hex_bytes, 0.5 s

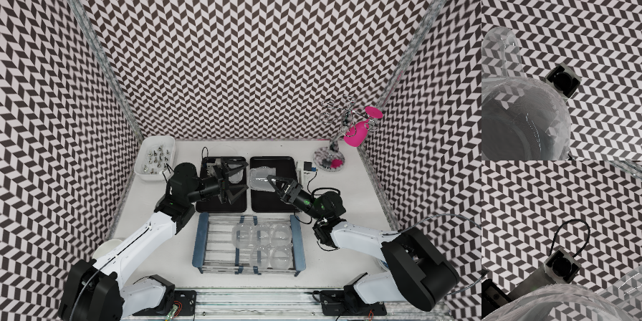R 92 607 414, -83 -23 51, 6 86 50, 74. L 6 578 405, 92 6 38, -3 -98 21, 91. Camera 887, 0 78 63, 100 0 0

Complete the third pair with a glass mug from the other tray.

8228487EE7BF836811A7E8148197E780480D80F000
